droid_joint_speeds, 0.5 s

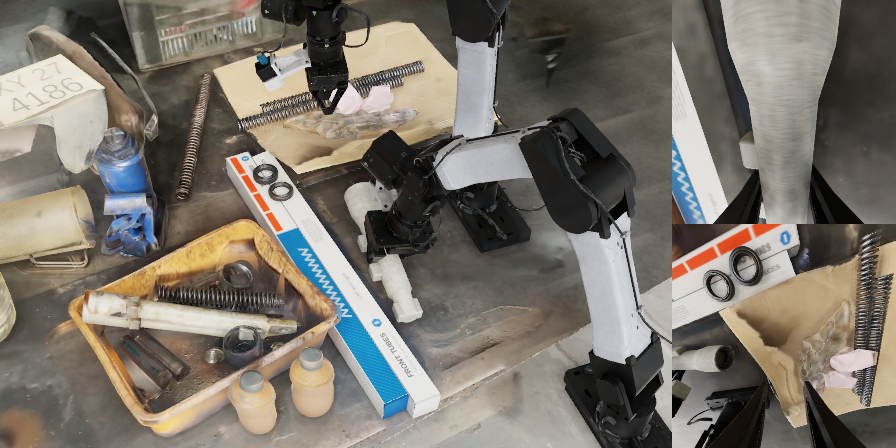R joints -44 93 79 -77 0 -33, 203 -429 152, -1 1 -100, -20 -98 -1, 40. L joints -65 115 76 -33 -4 29, 196 -162 32, 20 -26 -95, -98 4 -21, 44. Camera 575 709 1058, -23 -67 -71, -95 33 0

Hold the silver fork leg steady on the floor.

[0.00, -0.01, 0.00, 0.00, 0.00, 0.00, 0.57, 0.01, 0.04, 0.01, 0.00, 0.01, -0.01, 0.96]
